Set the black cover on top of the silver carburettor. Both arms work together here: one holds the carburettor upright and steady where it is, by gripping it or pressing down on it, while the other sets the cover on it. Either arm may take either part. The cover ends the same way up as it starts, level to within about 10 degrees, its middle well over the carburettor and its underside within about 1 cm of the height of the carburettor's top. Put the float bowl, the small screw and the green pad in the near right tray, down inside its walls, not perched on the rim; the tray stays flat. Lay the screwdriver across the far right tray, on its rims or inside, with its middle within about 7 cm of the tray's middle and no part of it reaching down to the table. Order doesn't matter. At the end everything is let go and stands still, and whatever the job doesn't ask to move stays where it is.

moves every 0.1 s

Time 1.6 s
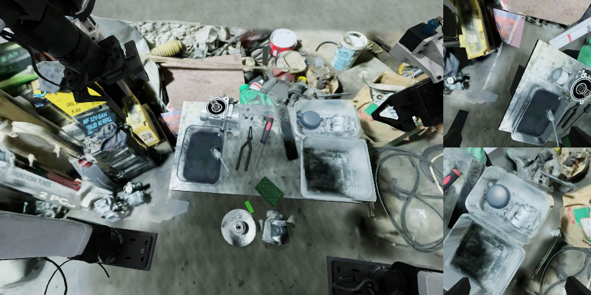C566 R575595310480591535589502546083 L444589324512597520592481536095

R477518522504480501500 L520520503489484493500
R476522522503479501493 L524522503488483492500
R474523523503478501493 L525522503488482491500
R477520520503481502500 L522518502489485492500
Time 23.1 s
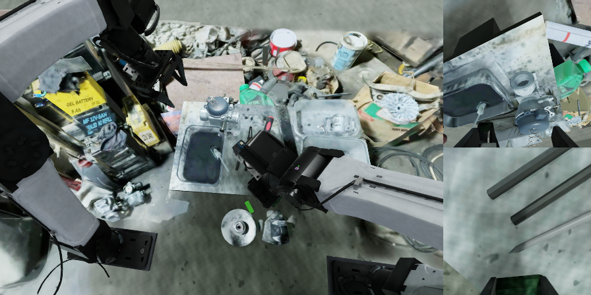C566 R516639282484597517575501567037 L465609333537593494546487588065

R503459502499501499490
R504443504
R519452505500506500490
R535470504499510499490
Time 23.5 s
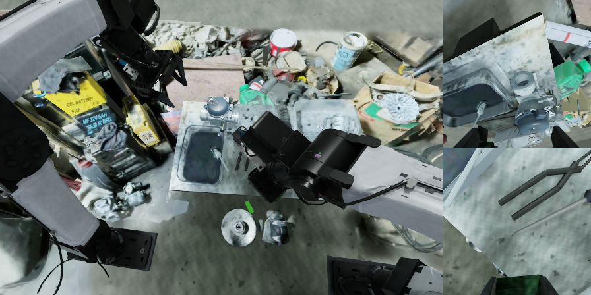C566 R516623284481596520576501565037 L465609333537593494546487588065

R548489502496513497490
R551500502496514496490
R550503501496514497490
R549504503497514498490
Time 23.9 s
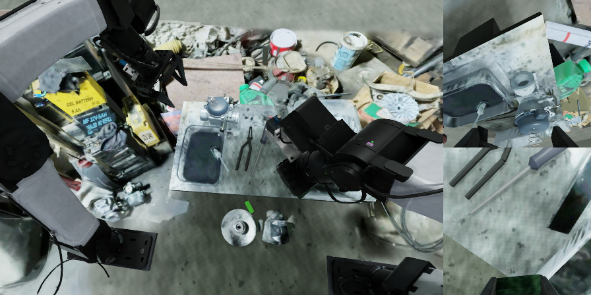C566 R530622285486597521584501554037 L465609333537593494546487588065

R533502502498510499490
R531502503498509499490
R533502503498509499490
R543503504498512500490
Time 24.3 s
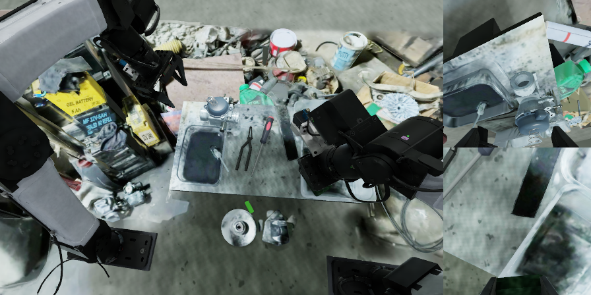C566 R541622287489597522591501542037 L465609333537593494546488588065

R532502502499508500490
R530503502499507500490
R531505503498507500490
R541507505498510500490
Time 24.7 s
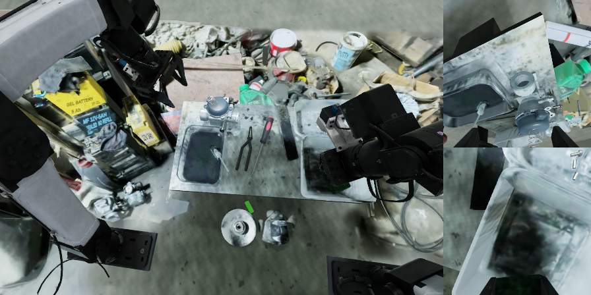C566 R555623289493597523596500527037 L465609333537593494546488588065

R533519504499507500490
R520531502500503501490
R508533502
R502530506
